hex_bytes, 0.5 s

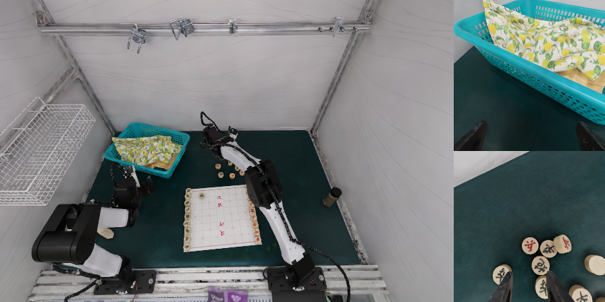R 9 807 672, 24 76 60, 89 8 -45, 35. L -391 793 496, -23 42 88, 97 -1 26, 93. Camera 872, 0 77 64, 100 0 0

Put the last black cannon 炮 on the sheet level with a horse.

7D38108477F57EC7EEA19800800800800800800000
